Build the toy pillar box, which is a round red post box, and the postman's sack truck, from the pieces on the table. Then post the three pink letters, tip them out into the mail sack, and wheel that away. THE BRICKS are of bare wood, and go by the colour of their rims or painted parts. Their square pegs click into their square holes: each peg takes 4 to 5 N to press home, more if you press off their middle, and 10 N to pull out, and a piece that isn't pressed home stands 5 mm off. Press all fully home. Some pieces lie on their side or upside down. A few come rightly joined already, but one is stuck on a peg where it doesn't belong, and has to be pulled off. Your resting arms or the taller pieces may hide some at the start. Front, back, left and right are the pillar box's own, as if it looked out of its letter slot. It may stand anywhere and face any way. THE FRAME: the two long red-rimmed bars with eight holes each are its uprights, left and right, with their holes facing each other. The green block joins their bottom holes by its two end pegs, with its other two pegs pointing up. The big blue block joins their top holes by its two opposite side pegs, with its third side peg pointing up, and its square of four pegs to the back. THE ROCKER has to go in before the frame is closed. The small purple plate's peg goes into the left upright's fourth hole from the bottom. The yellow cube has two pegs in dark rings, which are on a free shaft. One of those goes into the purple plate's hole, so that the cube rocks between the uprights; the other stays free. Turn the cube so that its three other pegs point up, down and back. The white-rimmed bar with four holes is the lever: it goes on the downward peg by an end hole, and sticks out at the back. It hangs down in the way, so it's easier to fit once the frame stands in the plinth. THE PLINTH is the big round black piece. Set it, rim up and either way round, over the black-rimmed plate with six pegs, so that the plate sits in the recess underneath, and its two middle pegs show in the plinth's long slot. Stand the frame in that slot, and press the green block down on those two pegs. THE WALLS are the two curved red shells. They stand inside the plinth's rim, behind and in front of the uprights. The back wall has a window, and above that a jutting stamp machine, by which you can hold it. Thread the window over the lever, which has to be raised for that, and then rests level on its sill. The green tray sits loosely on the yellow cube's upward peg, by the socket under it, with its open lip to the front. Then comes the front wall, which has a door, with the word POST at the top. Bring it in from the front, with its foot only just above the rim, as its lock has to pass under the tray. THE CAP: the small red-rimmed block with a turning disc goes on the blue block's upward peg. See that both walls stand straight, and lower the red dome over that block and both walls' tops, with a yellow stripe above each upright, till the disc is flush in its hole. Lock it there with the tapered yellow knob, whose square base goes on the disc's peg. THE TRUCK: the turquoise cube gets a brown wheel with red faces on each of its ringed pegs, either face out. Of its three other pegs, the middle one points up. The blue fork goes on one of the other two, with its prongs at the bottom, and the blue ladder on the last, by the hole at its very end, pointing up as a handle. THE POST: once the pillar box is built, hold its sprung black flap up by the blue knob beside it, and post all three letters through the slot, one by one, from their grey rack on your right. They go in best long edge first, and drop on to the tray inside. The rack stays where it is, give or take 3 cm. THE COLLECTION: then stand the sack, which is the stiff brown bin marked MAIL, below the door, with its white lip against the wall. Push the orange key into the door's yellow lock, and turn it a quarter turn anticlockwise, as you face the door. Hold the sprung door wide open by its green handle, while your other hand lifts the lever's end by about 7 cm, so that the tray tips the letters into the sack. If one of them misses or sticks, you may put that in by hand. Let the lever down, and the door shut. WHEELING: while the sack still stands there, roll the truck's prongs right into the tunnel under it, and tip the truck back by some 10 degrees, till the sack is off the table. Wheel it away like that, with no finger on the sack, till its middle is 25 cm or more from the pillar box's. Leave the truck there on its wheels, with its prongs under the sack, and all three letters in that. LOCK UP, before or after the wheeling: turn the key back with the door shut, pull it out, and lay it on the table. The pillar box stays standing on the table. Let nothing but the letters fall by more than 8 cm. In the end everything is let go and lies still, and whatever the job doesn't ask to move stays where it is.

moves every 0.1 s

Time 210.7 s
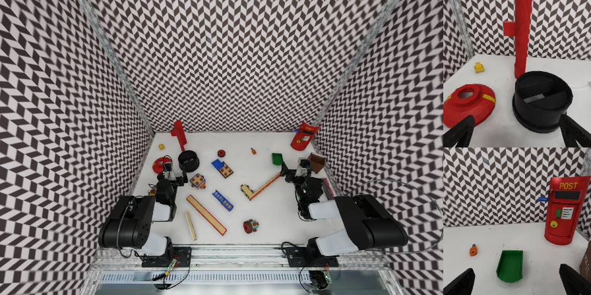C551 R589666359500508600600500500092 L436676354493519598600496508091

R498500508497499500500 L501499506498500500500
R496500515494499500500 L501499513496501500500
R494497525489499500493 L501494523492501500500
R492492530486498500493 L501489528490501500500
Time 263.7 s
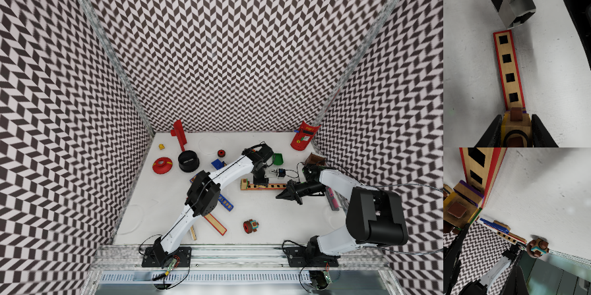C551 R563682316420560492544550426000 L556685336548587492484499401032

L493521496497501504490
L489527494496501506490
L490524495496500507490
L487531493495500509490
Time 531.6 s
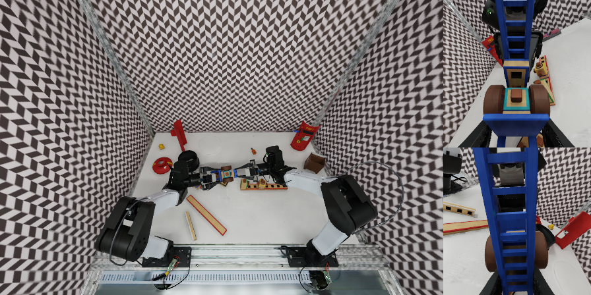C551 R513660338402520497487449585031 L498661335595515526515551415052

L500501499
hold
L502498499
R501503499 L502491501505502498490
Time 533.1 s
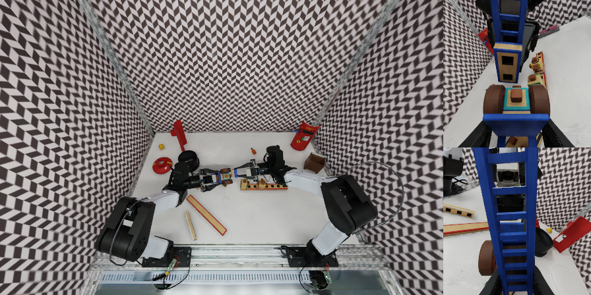C551 R513659338402517495487447583031 L497665334594519527515545412052

R500509500496499500490 L503487502507502497490
R500511500495499499490 L503487502507502497490
R500514500494500499490 L503488502506502498490
R500515500494500498490 L503490501505502498490
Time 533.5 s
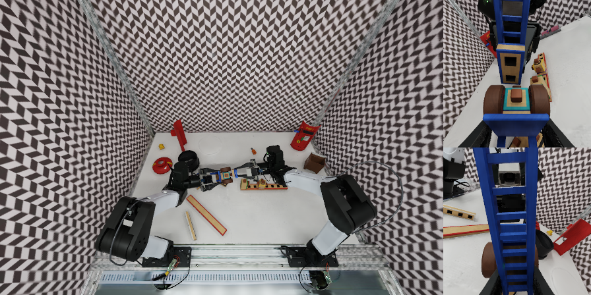C551 R513658337401515494486446583031 L497664335595518527516548414052

R500516500494500498490 L502492500504502498490
R501517500493500498490 L502492501504502498490
R501518500493499498490 L502492500503502498490
R501518500493499498490 L502493500503502499490
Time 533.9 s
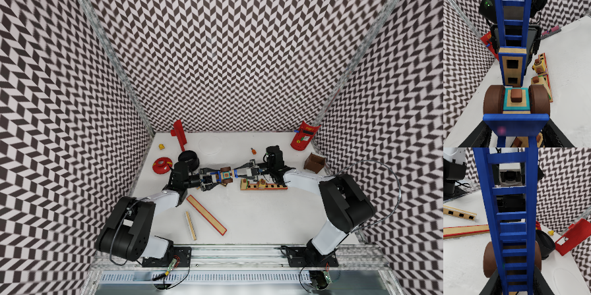C551 R512659337401515493486447584031 L497664335595517527516549414052

R501518500493500498490 L502493500503502499490
R501517500493500498490 L502493500503502499490
R501516500493500498490 L502493500503502499490
R501517500493500498490 L502493500503502499490
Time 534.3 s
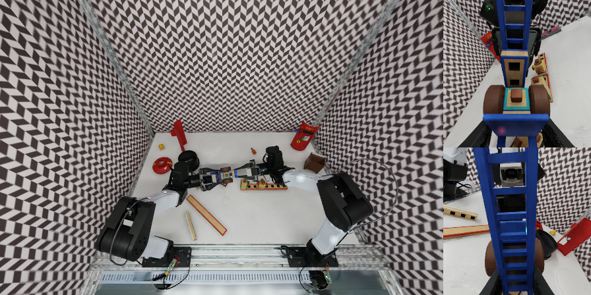C551 R513660337401515491485449585031 L497664335595517527516548414052

R501517500493500498490 L502493500503502499490
R501516500494500498490 L502493500503502499490
R501516500494500498490 L502493500503502499490
R500516500494500498490 L502494501503502499490
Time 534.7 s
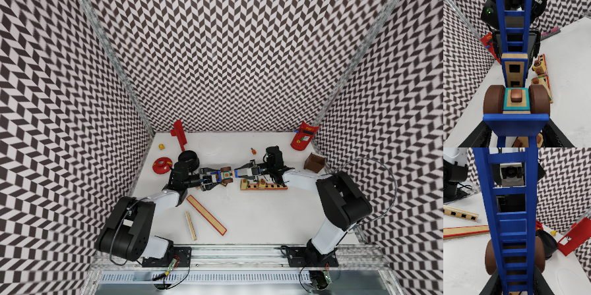C551 R513660337401514491485450585031 L497663335595517526515549414052

R500516500494501497490 L501495501
R500515500494501497490 L501497501
R500515500495501497490 L501497501
R500515500495501497490 L501497501
R500515500495501497490 L501497501
R500515499495501497490 L501497501
R500515499495501497490 L501497501
R500514499495501497490 L500498501
R500514500495501497490 L500498501
R500514499495501497490 L501498501
R500514499495501497490 L501497501
R500514500495501497490 L501497501
R500514500495501497490 L500497501
R500514499495501497490 L500497501
R500513499495501498490 L500498501
R500513499495501498490 L501498501
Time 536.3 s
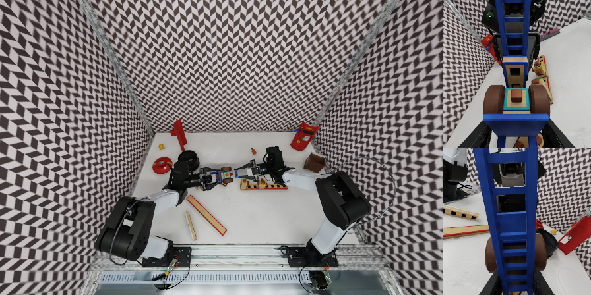C551 R513661338401514491485451586031 L498662334595516526515550414052

R500513499495501498490 L501498501
R499513499496501497490 L501498501
R499512499496501497490 L500498501
R500512499496501498490 L500498501
R500512500496501498490 L500498501
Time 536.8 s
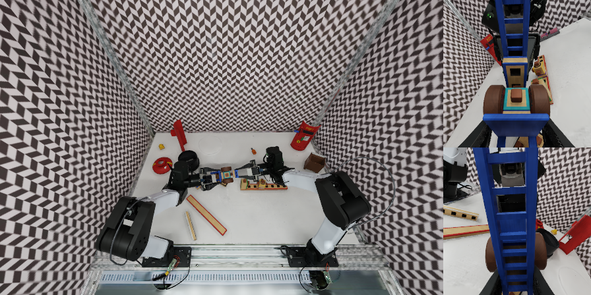C551 R513661338401514491485451586031 L498662334595516526515550414052

R499512499496501498490 L500498501
R499513499496500497490 L500497502
R499514497495500497490 L500496502502499499490
R499514496495500497490 L500495503
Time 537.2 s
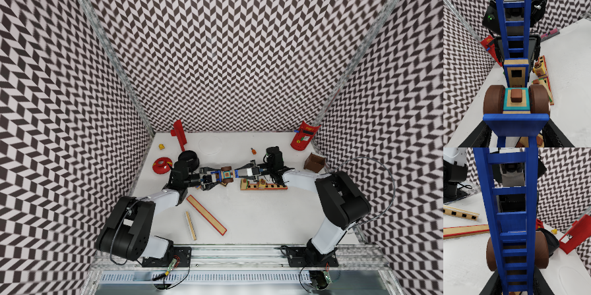C551 R513661338401514491485452586031 L498662335595516525514550415052

R498514495494499497490 L500495504503498499490
R498514495495499497490 L500495503503498499490
R498514496495499497490 L500495503503498499490
R498514495494499497490 L499495504503498500490
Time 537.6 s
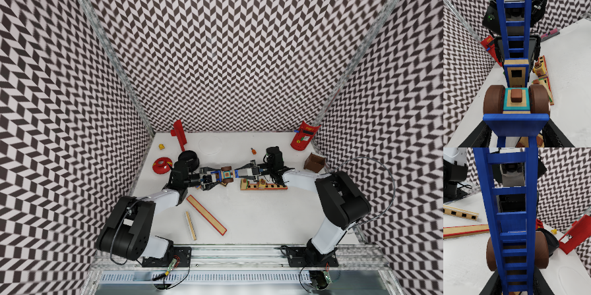C551 R513661338401514491485451586031 L498662335596516525514550415052

R498514496494499497490 L499495504503498500490
R498514496494499497490 L499495504503498500490
R498514495494499497490 L500495503
R498514496494499497490 L499495503
R498514496494499497490 L499495504
R498514495494499497490 L499495504502498499490
R498514496494499497490 L500495503
R498514496494499497490 L500495503503498500490
R498514495494499497490 L499496503503498500490
R498514496494499497490 L499495504503498500490
R498514495494499497490 L499496504503498500490
R498514495494499497490 L499496503
R498514495494499497490 L499495503
R498513495495499498490 L499496503
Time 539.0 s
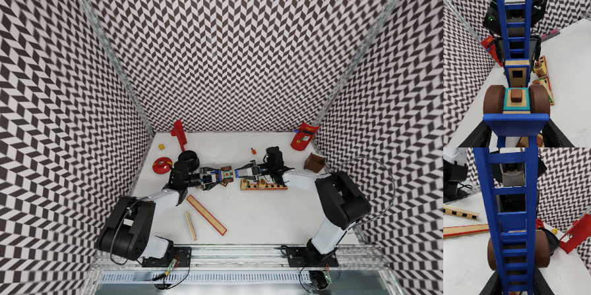C551 R514662338401514491485452586031 L498662335595515525514550415052

R497513496495499498490 L500496503
R498512496495499498490 L500496503
R498512496495499498490 L499496503
R498511495495499498490 L499496503
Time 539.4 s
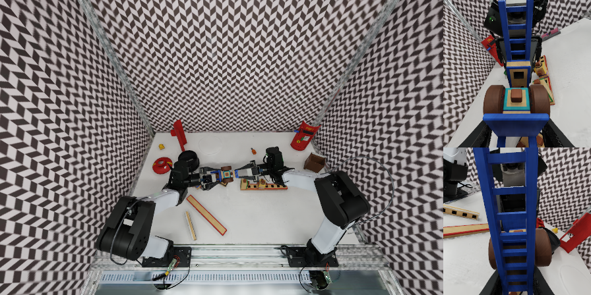C551 R514662338401514491485452587031 L498662335595516526515551415052

R498510495495499498490 L499496503
R498509495496499498490 L500496502
R498507496497499499490 L499499502500499500490
R497504496498499499490 L499502502499498500490
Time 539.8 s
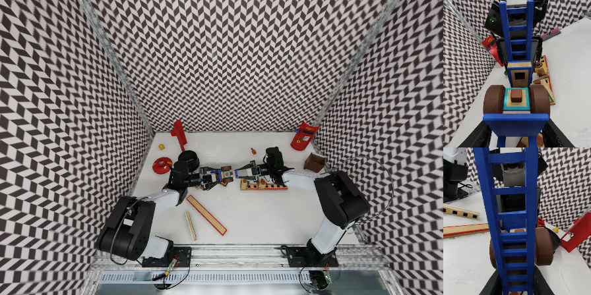C551 R514663338402515491485453587031 L498662335595515526515551415052

R497503496 L499503502
R497501497500498500490 L498506501498498501490
R497498497 L498509501496497501490
R497498497501498501490 L498510501496497502490
R497498497 L498509501496497501490
R497498497 L498509501496497501490
R497498497 L498509501496498501490
R497498497 L498509500496498501490
R497498497 L498509500496498501490
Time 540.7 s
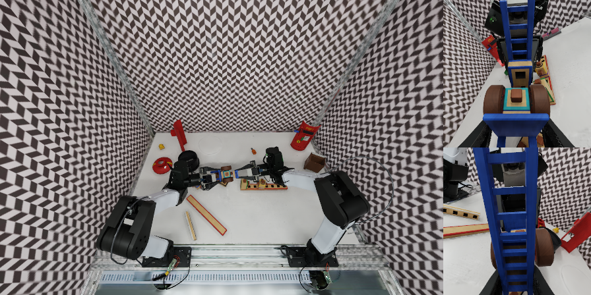C551 R514663338402515491485453587031 L498662335595515526515551415052

R497498497 L498509500496498501490
R498498498 L498509500496498501490
R498498497 L498509500496498502490
R498498498 L498509500495498502490
R498499498 L498509500495498501490
R498499497 L498509500495498501490
R498499497 L498509500495498502490
R498498497 L498509500495498502490
R498498498 L498509500495498502490
R498499497 L498509500495498501490
R498499498 L498509500495498501490
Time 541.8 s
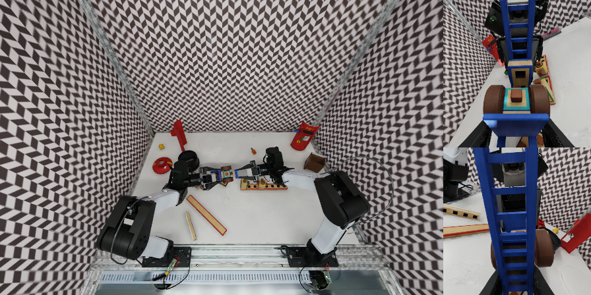C551 R514663337401514490485453587031 L498662335595515526515551415052

R498499498 L498508500496498501490
R498499498 L498508500496498501490
R498499498 L498508500496498501490
R498499498 L498508500496498501490
R498499498 L498508500496498501490
R498499498 L498508500496498501490
R498499498 L499508499496498501490
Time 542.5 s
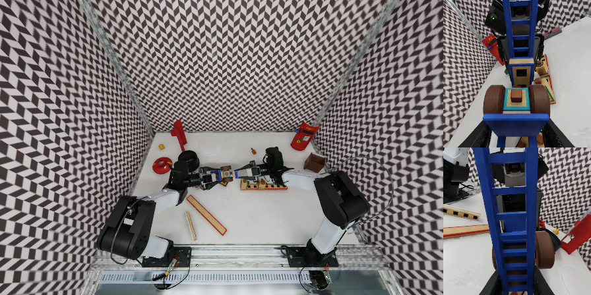C551 R513662337402514490484452586031 L497662336595516527516550415052

L499507499497499501490
L500505498
L500502498
R501500502 L501502498
R501500502 L501502498
R502500502 L501502498
R503499502 L501501498
R504499503 L501501497
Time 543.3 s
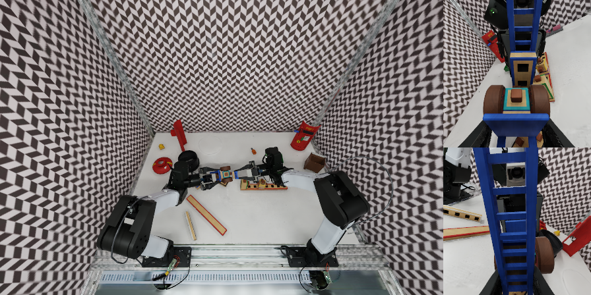C551 R513662336402514488483452586031 L497664336594517528517548414052

R505499503 L500501498
R506499504 L500501498
R507499504 L500500498
R507499506 L501500498
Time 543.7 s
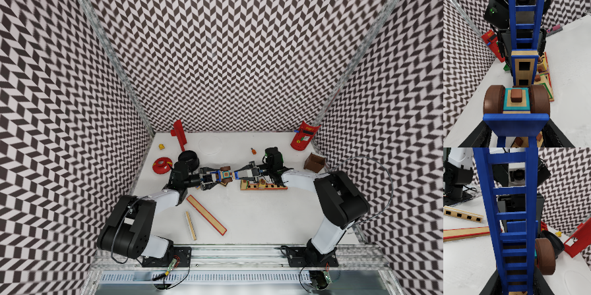C551 R513662336402513487482453586031 L497664336594518528516548414052

R507499508 L501500498
R506499509502503498490 L501500498
R506499510502503498490 L501500498
R506500511502503498490 L500500498
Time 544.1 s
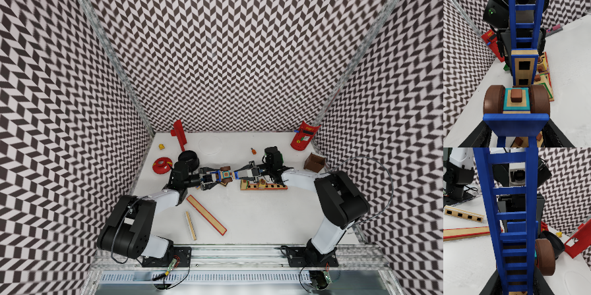C551 R513662336402514486481452586031 L497664336594518528517548414052

R506500512502503498490
R506501512501504497490 L500500498
R506503512501504497490 L501499498
R506504511500504497490 L501500498
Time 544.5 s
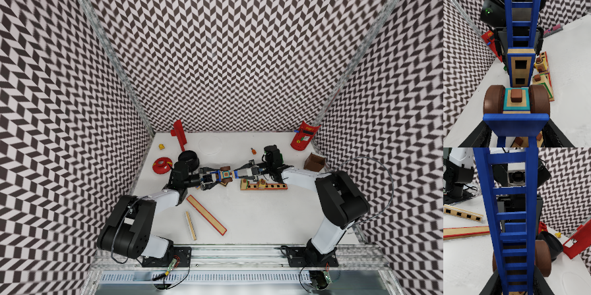C551 R513661337402515486481451585031 L497664336594518528517548414052

R506504511500504497490 L501500498
R506504511500504497490 L500500498
R506505511500504497490 L500499498
R506506510500504497490 L501499498
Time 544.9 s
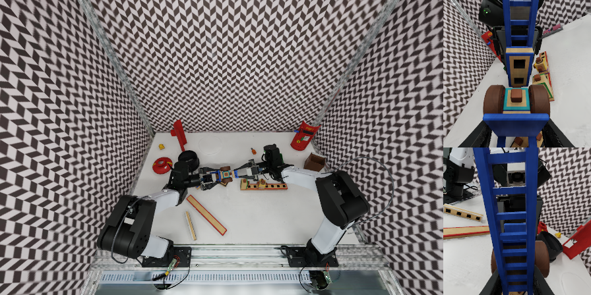C551 R512661337402515486480450585031 L497664336594518528517548414052

R507506510500505498490 L501499498
R507506510500505498490 L501499498
R507506510500505498490 L500499498
R506507509499505497490 L500499498
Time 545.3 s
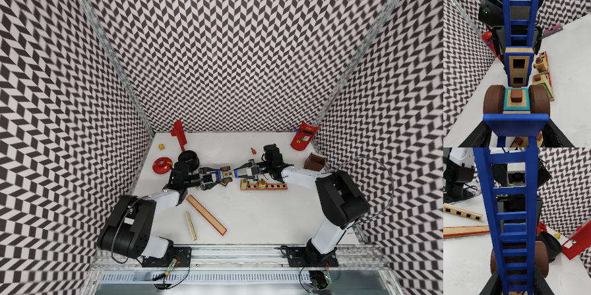C551 R512660337402515486480450584031 L497664336594518528517548414052

R506507509499505497490 L500499498
R507507510499505497490 L501499498
R507507510499505497490 L501499498
R507507510499505497490 L500499498
R506506510499505498490 L500499498
R507506510499505498490 L500499498
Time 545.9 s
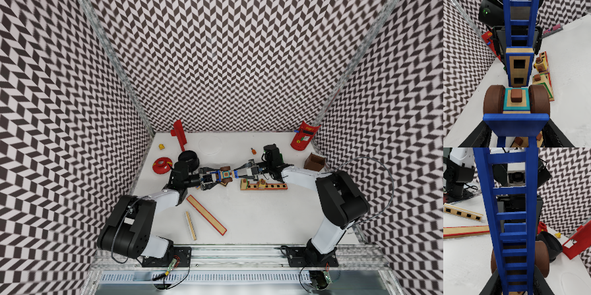C551 R512661337402515486480450584031 L497664336594518528517548414052

R507506510499505498490 L501499498
R507506510499505497490 L501499498
R506507509499505497490 L501499498
R506507509499505497490 L500499498
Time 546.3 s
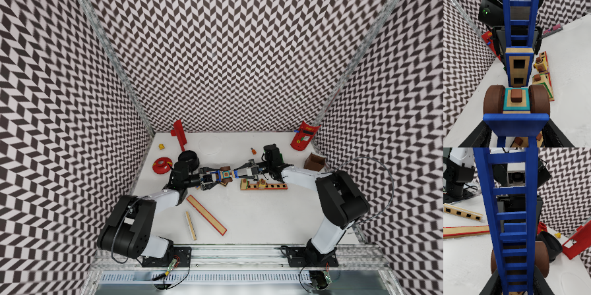C551 R512660337402515486480450584031 L497664336594518528517548414052

R507506510499505498490 L500499498
R507506510499505498490 L500499498
R507506510499505498490 L500499498
R506506509499505497490 L500499498
R507507509499505497490 L501499498
R507507510498505497490 L501498499
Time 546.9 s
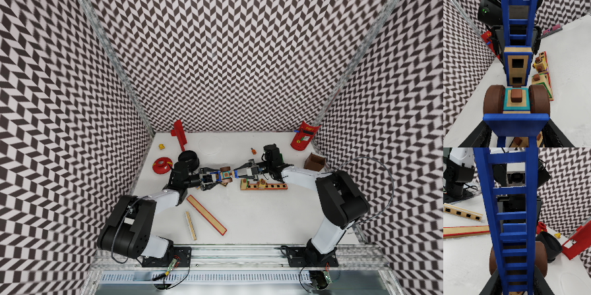C551 R512660337402515486480450584031 L497665336594518528517547414052

R507507510499505497490 L501498499
R507506510499505498490 L500498499
R504504506499503499490 L500498499
R501501503500501499490 L500498499
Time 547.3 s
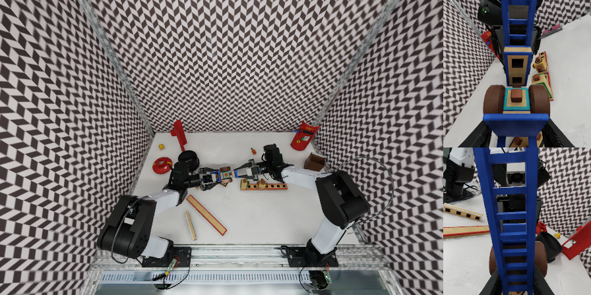C551 R512660337402515486480450584031 L497665336594518528517547414052

R501501502499501500490 L501498499
R503502504 L501498499
R504503506499502499490 L500498499
R505506506498503498490
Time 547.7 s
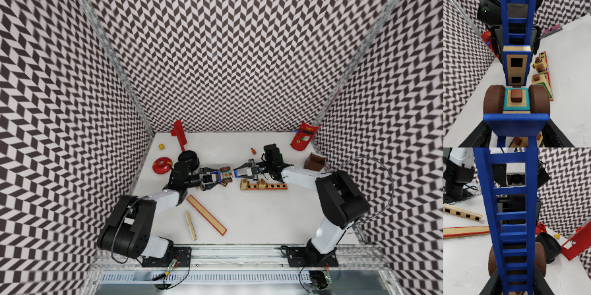C551 R512660337402515486480449584031 L497665336594518528516547413052

R505506507498503498490
R505507508498504498490 L501498499
R505508508498504498490 L501498499
R505509509498504498490 L500498499
R505510509497504498490 L500498500
R505510510497505497490 L500498500
R506509510497505497490 L501497500
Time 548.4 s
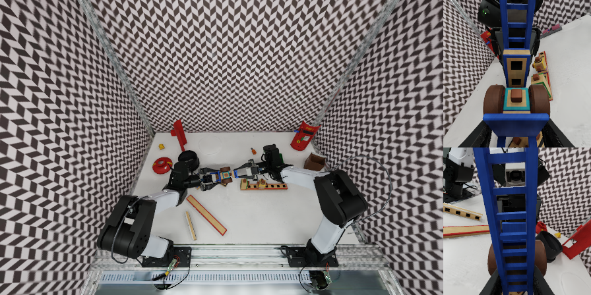C551 R512661337402515486480450584031 L497665335594518528516547413052

R506508510498505497490 L500497500
R506509510498505497490 L500497500
R506509510498505497490 L500497500
R506508510498505497490 L501497500
R506508509498505497490 L501497500
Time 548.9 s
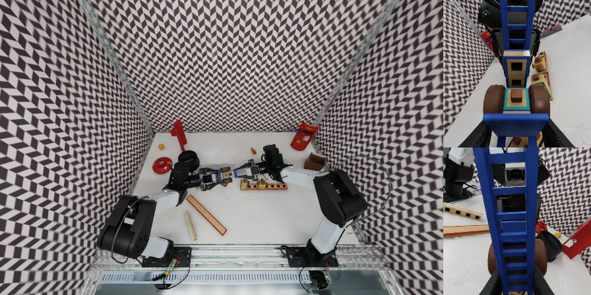C551 R512662338402515486480450585031 L497665335594518528516547413052

R506507509498505497490 L500497500
R506507509498505497490 L500497500
R506507509498505497490 L500497500
R506507509498505497490 L501497500
R506507509498505497490 L500497500
R505507508498504498490 L500497500
R504505506499503498490 L500497501
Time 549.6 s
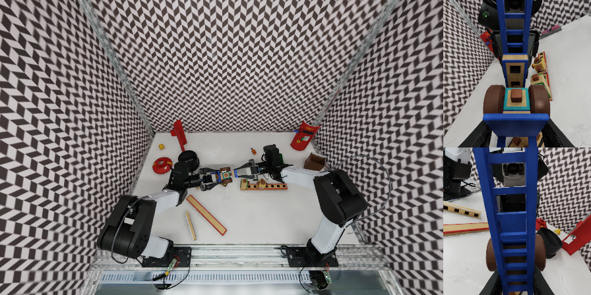C551 R513663339402516488481452586031 L497665335594518527516547413052

R502503504 L500497501
R501501502 L500497501
R501500502 L500497501
R501499502 L501497501
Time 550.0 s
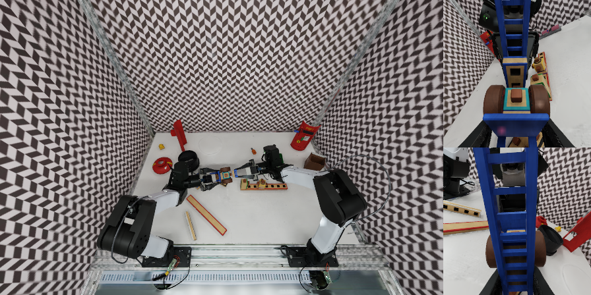C551 R513664339402517489482453587031 L497665335595518527516547413052

R500499502 L501497501
R500499502 L501497501
R500499502 L500497501
R501499502 L500497501
R501499502 L500498501
R501499502 L500498501
R500499502 L500498501
R500499502 L500497501
R500499502 L500497501
R500499502 L499497502
R500498502 L499498502
R499499500 L500498501
R498500498500500500490 L501497501
R498500498 L500497501
R498499498500500501490 L500498501
R498499497 L500497501
R498500496 L500497501
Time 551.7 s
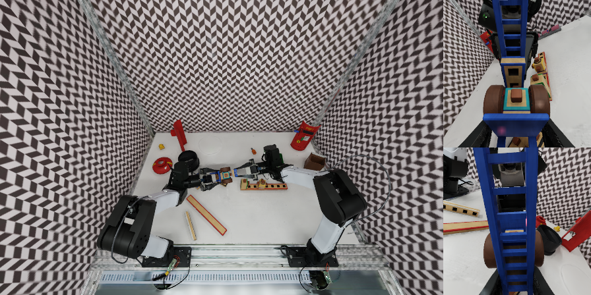C551 R513663340402517489482453586031 L497665335595518527516547413052

R498501495 L500497501
R498502495 L500498501
R498501495 L500497501
R498501495 L499497502
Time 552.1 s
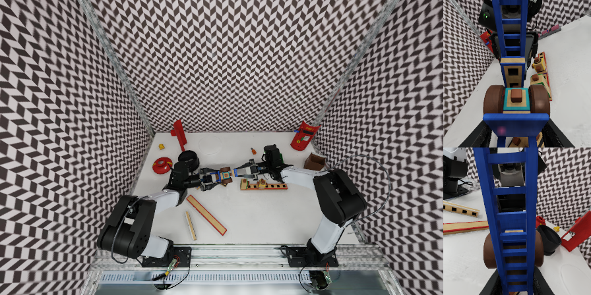C551 R513663340402517490483453586031 L497665335595518527516547413052

R498502495 L500497501
R498502495 L500498501
R498502495 L500498501
R498502495 L500497501
R499502495 L500497501
R499501496 L500498501
R499499498 L500498501
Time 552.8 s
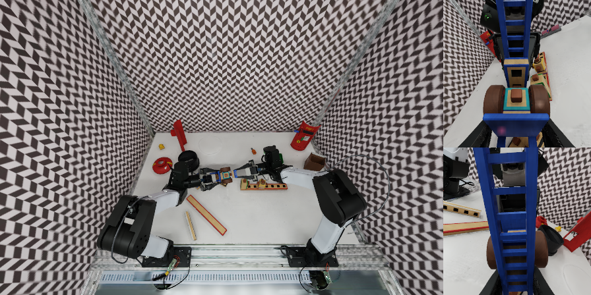C551 R513664339402517489482454587031 L497665335595518527516547413052

L500498501
L500498501
L499498502
L500498501
L500498501
L500498501
L500498501
L500498501
L500498501
L499498502
L500498501
L500498501
L500498501
L500498501
L500498501
R498498500 L500498501
R498498500 L500498501
R497497500501500501490 L500498501
R497497500 L500498501
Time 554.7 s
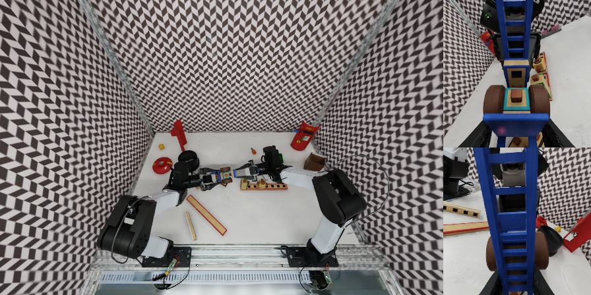C551 R512664339402517489482453587031 L497665335595518527516547413052

R498497500 L500498501
R499497500
R499498500
R499498499
R499498500
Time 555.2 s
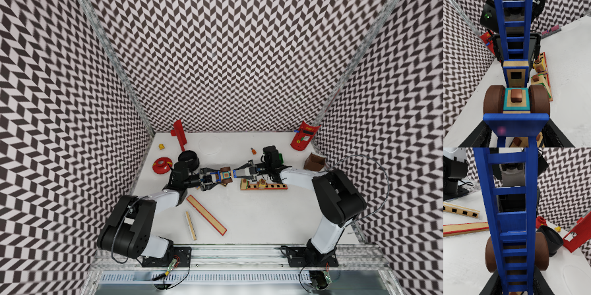C551 R512664339402517490483453587031 L497664335595518527516548414052

hold
hold
R500498500
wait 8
R494500498 L502499498500501500490
R489501497 L504498496501502500490
R487501494500498500490 L507496494502504499490
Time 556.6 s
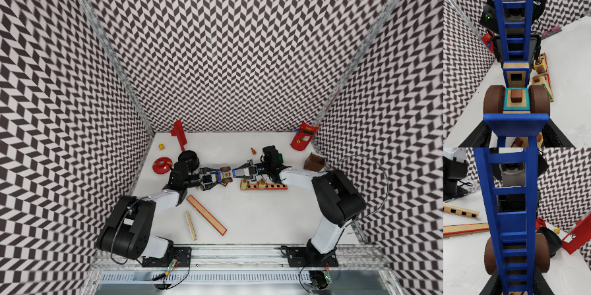C551 R511663339402516490483452586031 L497664335595517527516549414052

R487503491500497500490 L509495493502505499490
R488504492 L509496493502505499490
R487504490499496500490 L511493491503507498490
R486505488499496499490 L512492489503508498490
